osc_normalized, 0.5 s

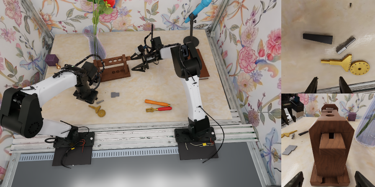R 421 2 73, -19 97 -17, 98 19 0, 77. L 189 232 65, 0 7 -100, -40 -92 -7, 35. Camera -191 -34 829, 47 -1 -88, -4 -100 -1

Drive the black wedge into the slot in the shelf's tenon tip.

[0.000, 0.000, 0.000, 0.000, 0.000, 0.000, -0.66, 0.011, -0.020, 0.024, 0.093, 0.028, -0.569, 0.22]
